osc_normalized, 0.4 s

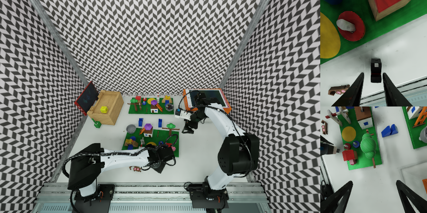R 326 -202 155, 5 43 -90, 95 -29 -8, 91. L 132 -29 29, 10 -4 -99, -53 -85 -2, 39. Camera -47 -54 795, 64 1 -77, 0 -100 -1

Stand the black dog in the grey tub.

[0.000, 0.000, 0.000, 0.000, 0.000, 0.000, -0.98, 0.003, -0.029, -0.030, -0.008, -0.010, -0.014, 0.17]
